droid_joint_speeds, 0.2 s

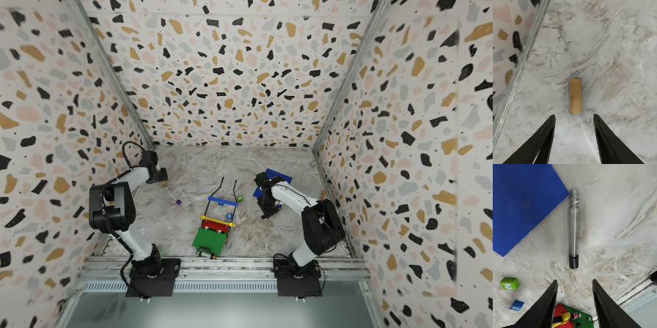R joints 27 91 60 -59 -2 90, 234 -177 64, -2 2 -100, -89 -46 0, 49. L joints 9 103 68 -26 -6 -8, 424 394 76, 47 18 -86, 33 -94 -2, 53. Camera -133 -52 872, 64 -3 -76, 0 -100 4

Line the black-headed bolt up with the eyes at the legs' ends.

[0.00, 0.00, -0.01, 0.01, 0.00, 0.00, 0.48, 0.00, 0.01, 0.00, 0.01, 0.00, 0.00, 0.42]
